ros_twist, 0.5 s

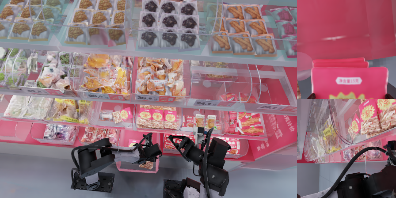R 162 -144 393, 57 75 -35, 1 -43 -90, 91. L 191 -35 70, 37 -17 -92, -10 -99 14, 68. Camera -89 -35 1065, 57 3 -82, 9 -100 2

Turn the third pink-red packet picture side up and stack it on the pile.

right_twist: {linear: {x: 0.000, y: 0.000, z: 0.000}, angular: {x: 0.00, y: 0.00, z: 0.00}}
right_gripper: {position: 0.092}
left_twist: {linear: {x: 0.002, y: -0.005, z: -0.026}, angular: {x: -0.01, y: -0.02, z: 0.00}}
left_gripper: {position: 0.065}
